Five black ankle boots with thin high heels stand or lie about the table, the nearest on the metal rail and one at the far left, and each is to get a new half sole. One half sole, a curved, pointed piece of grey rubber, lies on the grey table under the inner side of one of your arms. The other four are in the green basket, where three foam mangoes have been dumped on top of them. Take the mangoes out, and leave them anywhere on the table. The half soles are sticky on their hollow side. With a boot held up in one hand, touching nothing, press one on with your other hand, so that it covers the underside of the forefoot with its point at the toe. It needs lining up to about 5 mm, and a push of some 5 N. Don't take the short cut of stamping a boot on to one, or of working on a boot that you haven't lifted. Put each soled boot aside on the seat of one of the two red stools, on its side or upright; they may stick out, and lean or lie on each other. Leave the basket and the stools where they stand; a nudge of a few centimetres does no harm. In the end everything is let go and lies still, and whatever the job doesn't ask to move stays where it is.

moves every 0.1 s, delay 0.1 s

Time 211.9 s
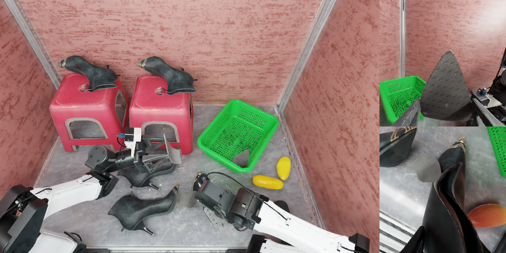C551 R521690316487591540582488556047 L483647346596478517513485402065

R496498502
R497499501
R498499501
hold
hold
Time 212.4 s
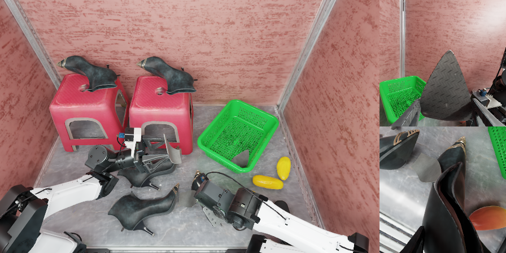C551 R520690317486591540582488556047 L483647346596478517513485402065

R508497497498497498490 L498507506494500503500
R517494494497495496490 L497515512489500507500
R530489492496493496490 L493518521484499509500
R541483490496493496490 L487516528481498511500
R545471489497497495490 L483507530482497510500
R539460489498499496490 L480502528482498509500
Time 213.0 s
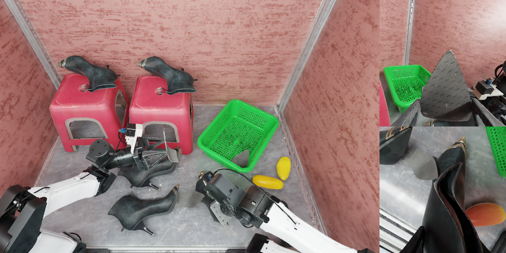C551 R528688317485592537582490557047 L480652353597489523519472406065

R524449492499499497490 L478498522483499507500
R514445494500499499490 L476493518483499506500
R506436499505502505490 L475487513484499505500
R503430504509506512490 L475482509485500504500
R500426512515513521490 L474478505486500503500
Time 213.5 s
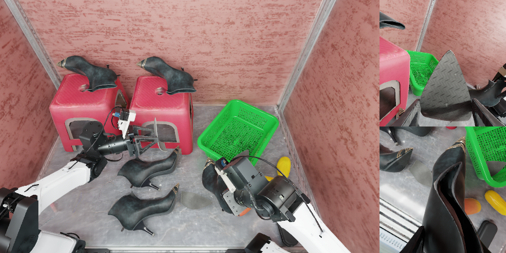C551 R532666319481588543583492555047 L470653365595503531529455415065

R497425519518518528490 L474477502485500502500
R493430525518520533490 L475475498485501502500
R489430532518521537490 L475472494485501501500
R486429537519520540490 L476468489485501500500
R483426538520518543490 L477467485485502499500
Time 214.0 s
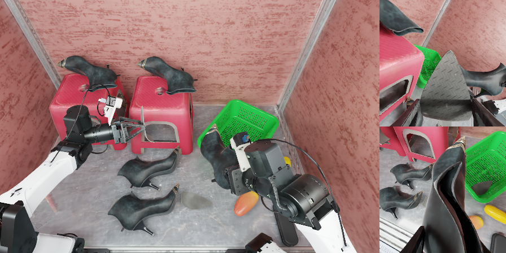C551 R530643328468570564593512534047 L459645369593512535535442426065

R481423540520515545490 L479464481485502497500
R481420540521512547490 L481463478484502496500
R481418538521508548490 L484462474483502495500
R480417535522504549490 L486460471482502495500
R480419529521499548490 L489458467481503494500
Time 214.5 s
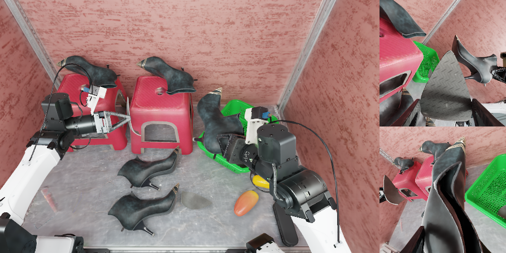C551 R525625344457539581583552520047 L451633367592516535535430439065

R481420524522495547490 L491458464480503493500
R482420516522490544490 L496460460477503492500
R483420509523486542490 L499461457474503492500
R483425499523482538490 L503462456471503491500
R484429491523479535490 L505463455470502491500
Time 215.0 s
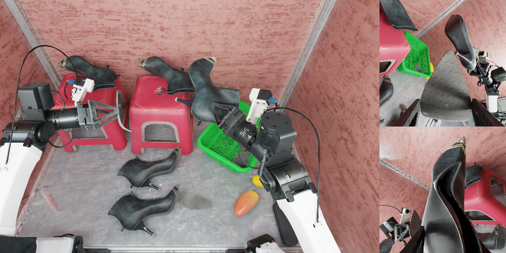C551 R518610357444504583549582529047 L448618358593517532531415457065

R484437482523475530490 L509468457469503491500
R485442476523473526490 L512471458470503492500
R485451468522471521490 L513475463475504493500
R485459461521470517490 L513479470479505495500
R486469455520469511490 L509486479485504496500
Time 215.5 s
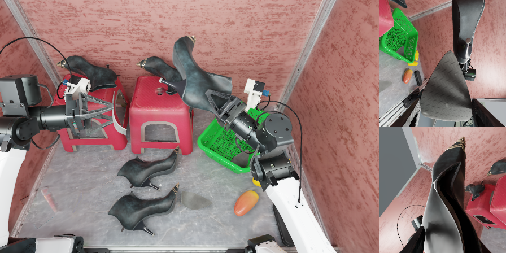C551 R512601358427473563509588547047 L451606346595519526523404484065

R487479452520469507490 L507489485490504497500
R488492449518469502490 L504495489494503498500
R489503448517469498490 L503494491497503498500
R490514450515471494490 L502494492499502498500
R492522453513473491490 L501494492
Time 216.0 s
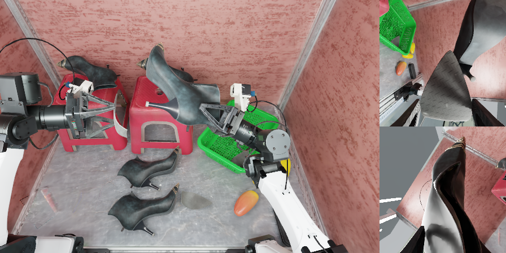C551 R506603347411463527484581557047 L453604343595519523521403493065

R494525462509479490490 L501494493
R497526471506484491490 L501494493
R499517483503492495490 L501494493
R501510495500497498490 L501494493
R502500501 L501494493
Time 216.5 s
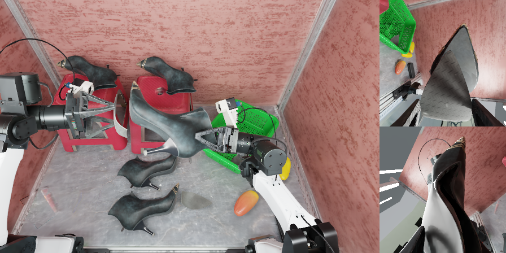C551 R502616335403476499480579559047 L453604343596519522521402495065

R502494505497502503490 L501495495
R503493507496503504490 L501496496
R503492508496503505490 L500498499
R503492509496504505490
R502491509495504505490
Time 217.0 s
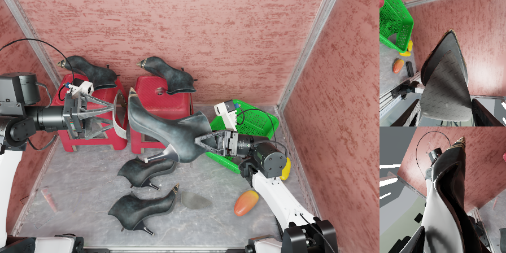C551 R502617334403478497480578560047 L453602341596518521520402494065

R502491508495504505490
R502491507496504505490
R502491505498503505490
R502492502500503504490
R502494500
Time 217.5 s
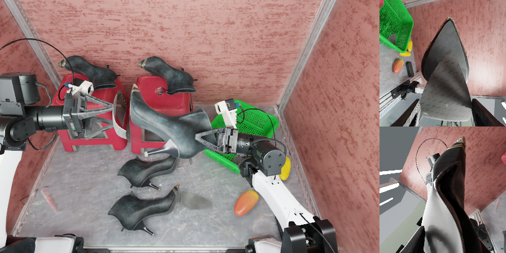C551 R503617336403475500479580556047 L453602341596518521520402493065

R501496498
R500499498
hold
hold
hold
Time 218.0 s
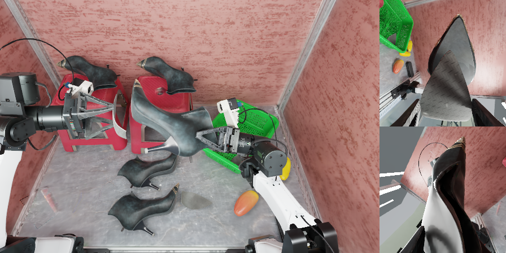C551 R503615336404473502479579557047 L453602341596518521519402493065

hold
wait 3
L499501497
L498501493500500501500
L497500486502500502500
L497499479502500502500
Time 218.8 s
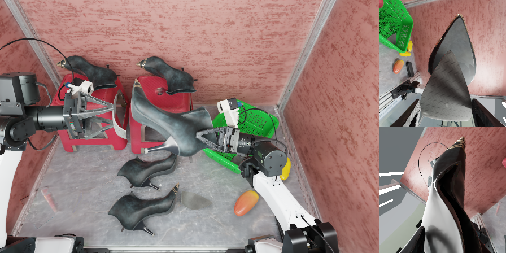C551 R503615336404473502479579558047 L453602341596518521520402493065

R499502495500498498490 L495498473503499502500
R498502489501496497490 L494497471503499502500
R497502481503495496490 L494498475503499502500
R497501473504493496490 L495500481502498502500
R496500469505493497490 L496502488
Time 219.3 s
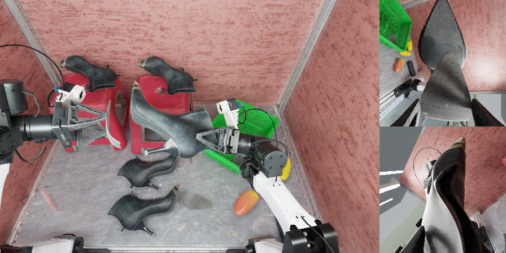C551 R503615333403475500479578558047 L452599331596518522521403485065

R496499471504493497490 L497502492
R496500478503494497490 L497503496
R497500484502495498490 L497504498
R498502491500497498490 L498504499
R498502494 L498504499
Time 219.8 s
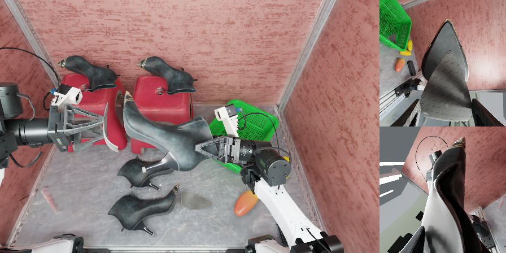C551 R502614326403476493477576561047 L451599329596518523522404485065

R498502495 L498504499
R498502496 L498504499
R498502497 L499503499
R498503498 L499502499
R499502498
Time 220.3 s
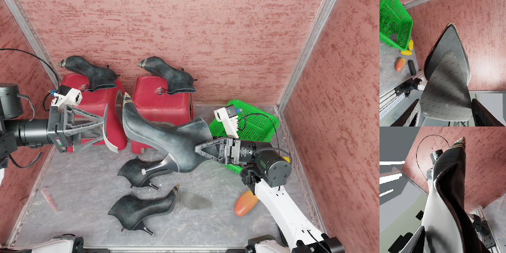C551 R502614325403477493477576561047 L451600329596519523522404486065

R499502498
hold
hold
hold
hold
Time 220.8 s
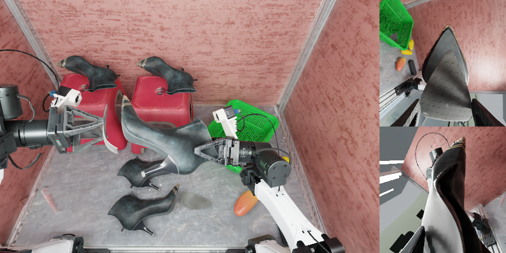C551 R502615325403478492477577560047 L451600329595519523523404487065

hold
L501499503501500500500
L502498506
L502498507502500499500
L503498509
L503499511
L504499512500501499500
L504500512
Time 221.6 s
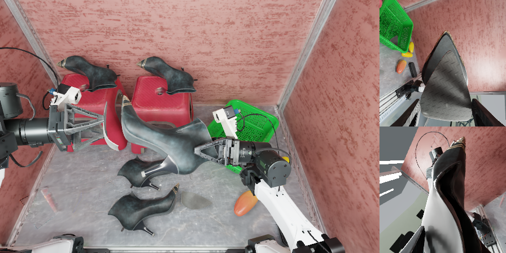C551 R502615325403478492477577560047 L451599330595518525523404484065

L506501513
L507501512498501500500
L508502511
L508502511
L509500510
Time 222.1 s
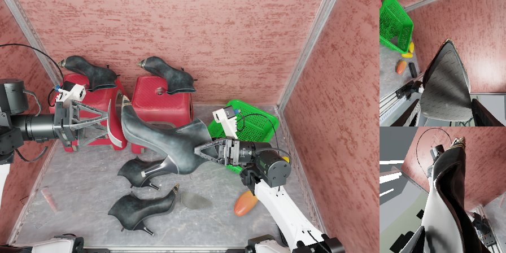C551 R502615325403478492477577560047 L452600333595519524523404485065

L510500509499500500500
L510500510
L510501511
L507501511
L508500510
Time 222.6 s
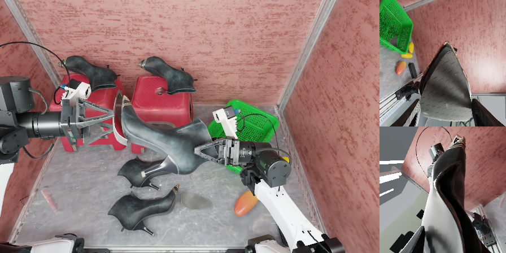C551 R502615325403478492477577560047 L455600334595520523523404485065

L509501509
L512502509
L511503509
L511502510
L511501510
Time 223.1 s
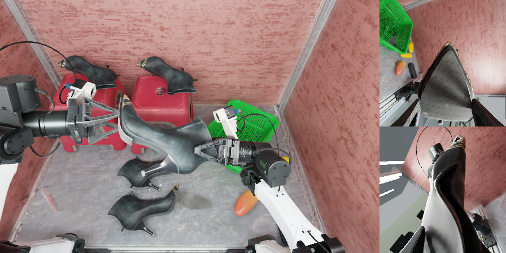C551 R502615325403477492477577560047 L458600335595520523524404485065

L512501509
L512501509
L513503508
L515505507498502500500
L516507505498503500500
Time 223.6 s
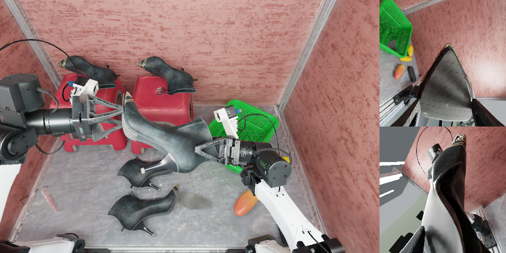C551 R502614325403476493477576561047 L460599337595519526524404484065

R498502499 L500500500500500500500
R498502498 L500500500
R497502498
R497502499 L502501499
R498502499 L502500499
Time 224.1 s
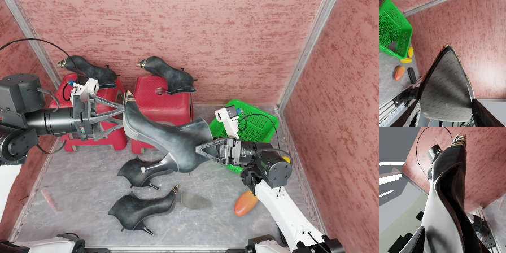C551 R502614325403476493477576561047 L460599337594519527524404484065

R498502499 L503500499
R498502499 L503500500
R499502499 L502500501
L502500501
L503499500501502499500
L504497500501503498500
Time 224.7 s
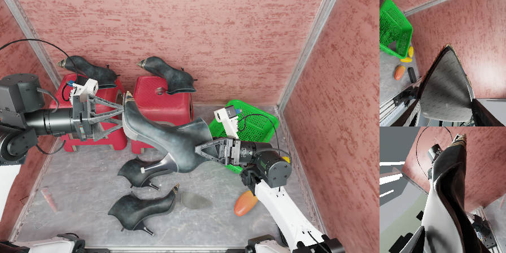C551 R502614325403476493477576561047 L460599337594519527524404484065

L505497499502504497500
L505497499502506496500
L506498501501506496500
L506500501501506496500
L508501502501504496500
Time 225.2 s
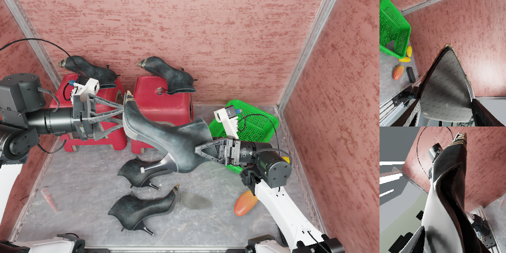C551 R502614325403476493477576561047 L460599338595517525522404483065

L510503503500503497500
L510501501500503498500
L512501500500503498500
R500498501 L515502499501504498500
R500498501 L500500500500500500500
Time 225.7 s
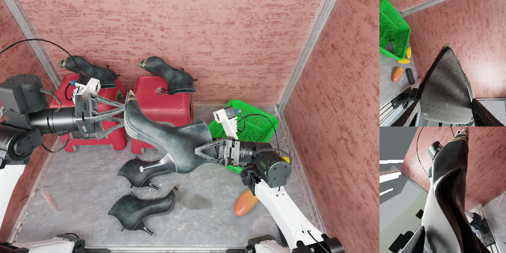C551 R502615325403478492478576561047 L461600339595516527521404483065

R499497501 L500500500
R499497501
R500496501
R500496501 L502499499
R500496501 L501499498
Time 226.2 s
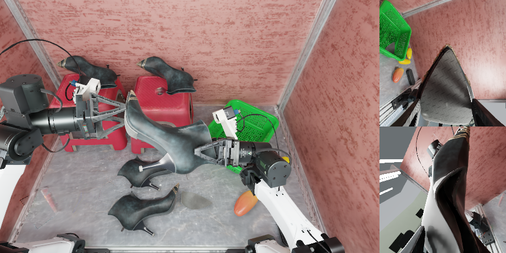C551 R502616325403479491478576561047 L461600340595517528522404484065

R500496501 L500500496
R500496501 L498500495
R501496501 L496500495
R501496501 L494499494
R501496501 L493499494
R502496502 L493499494
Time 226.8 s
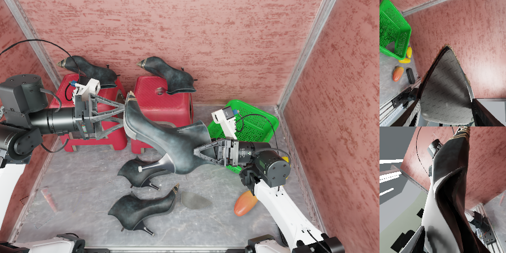C551 R501616324403479490477577559047 L460600339595517526521404484065

R502496502 L492498495
R503496502502502502490 L493498496
R503497502502502502490 L493497497
R502497502502501502490 L494497498
R502497502502501502490 L495497498
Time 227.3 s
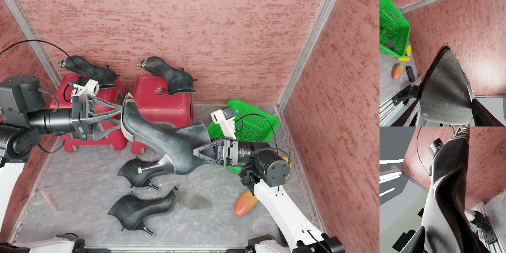C551 R501615324403479490477578559047 L459600338596516523520404483065

R502497502 L496498500501497500500
R502498501 L496498500501497500500
R501497501 L496498500501497500500
R500498500 L498498499
hold
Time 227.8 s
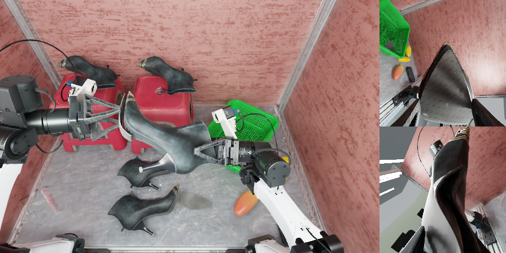C551 R501615325403478491477577560047 L458600338596516525520404483065

hold
hold
hold
hold
hold
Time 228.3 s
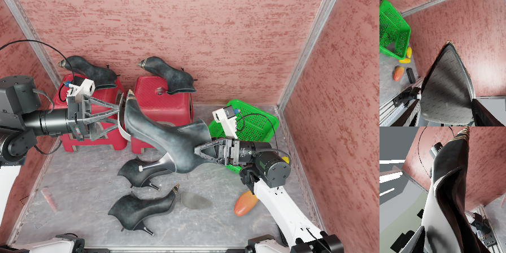C551 R502615325403477491476576560047 L457599338595516526521404482065

hold
R500500498 L498501498
R501500497501500499490 L495500494501501500500
R502499493503500498490 L490499486502503501500
R502498489505499497490 L486498478503505501500
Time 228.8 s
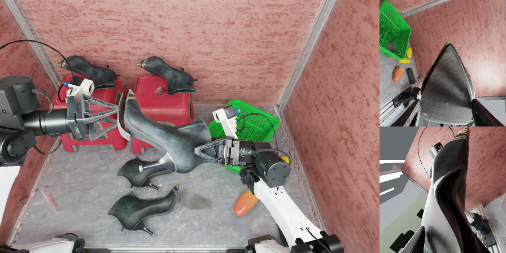C551 R502615325403477491476576561047 L457599338595516527521404483065

R503497485506498496490 L484496471504507501500
R503497484506498495490 L485494465506509501500
R503501486505498494490 L489495467505510500500
R502503487504497493490 L492497471504509500500
R501506491502497494490 L497501480501508499500
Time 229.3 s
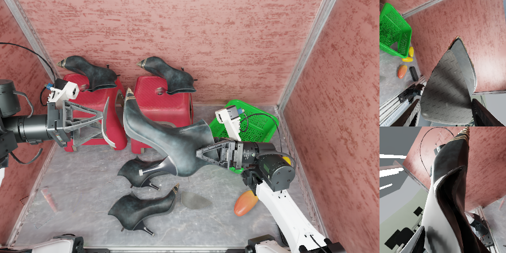C551 R503612321403478489476571566047 L450597331595517526523405477065

R500507494501498494490 L499502488500506499500
R500508496499498495490 L501502492499505499500
R500508498498498495490 L501500495499504499500
R500507497498498495490 L501498496500504499500
R500508498498498495490 L501498496500504498500
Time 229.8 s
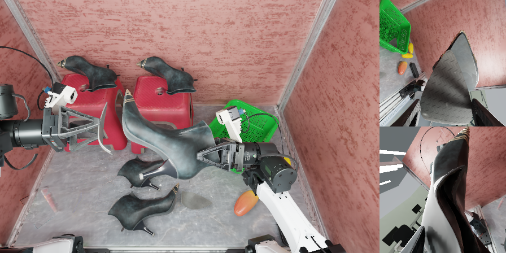C551 R503611320403479488477569568047 L449598328596517523523406476065

R499507499498499496490 L501498496500503498500
R499505499498499497490 L500499497
R500503500
hold
hold
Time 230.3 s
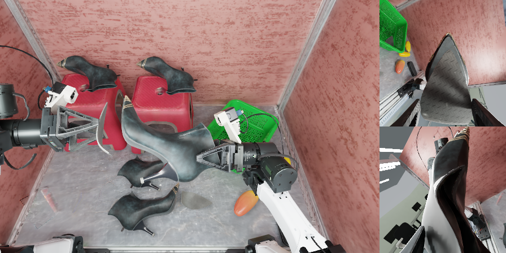C551 R503613319402483487479571567047 L449597327597515520520405475065

hold
hold
L501501504499498501500
L502501506497497502500
L502500508497496502500
L503499510498495502500
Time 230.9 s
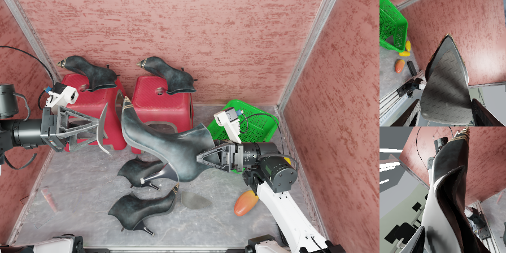C551 R503613319402483487479572566047 L450598327597516520521405477065

L505496512499496502500
L506495512500496502500
L506495513500496501500
L504494512501495501500
L505495510502496501500
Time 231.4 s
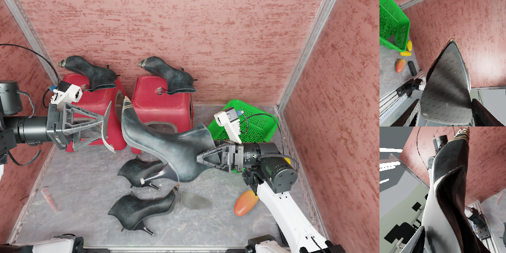C551 R503613319402483487479571567047 L451598329596518521522405480065

L507497509502497501500
L509498509502497501500
L508499509501497500500
L508498508502496500500
L508497506502496500500
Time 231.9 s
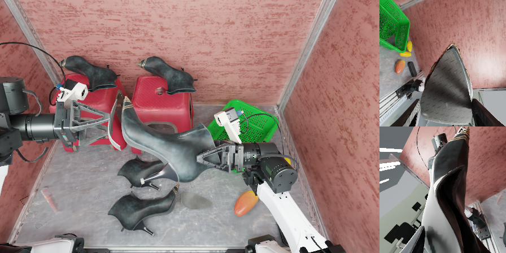C551 R503613319402483487479571567047 L455598331596519521523405481065

L508496505503497500500
L507496506503496500500
L508497508502496500500
L508498507502496500500
L509498508502496500500
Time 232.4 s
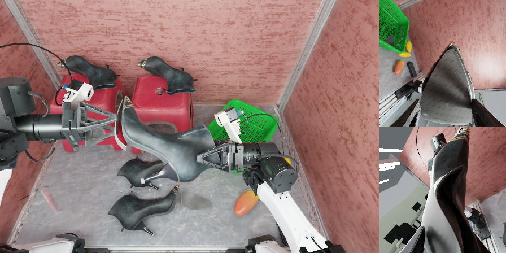C551 R503613319402483487479571567047 L458598330596519521523405479065

L508499509501496500500
L509500509500496500500
L510501508
L511501507
R498500499 L511501507
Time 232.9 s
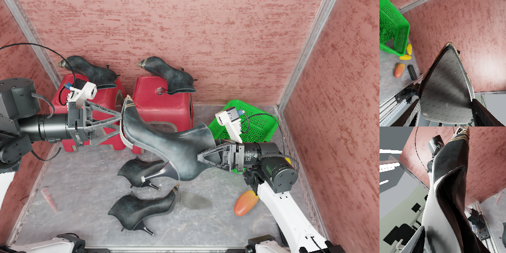C551 R503613320402483488479572567047 L461598332595518524524405478065

R499500499 L512502506
R499500499 L514503505
R498501498 L516506505498502500500
R498501499 L516508504497503500500
R498501499 L500500500500500500500
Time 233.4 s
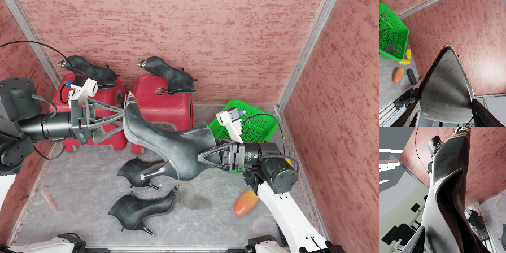C551 R503613319402482488479570568047 L462596333595516528523406475065

R498501499 L500500500
R498501499
L502500499
hold
L502499500
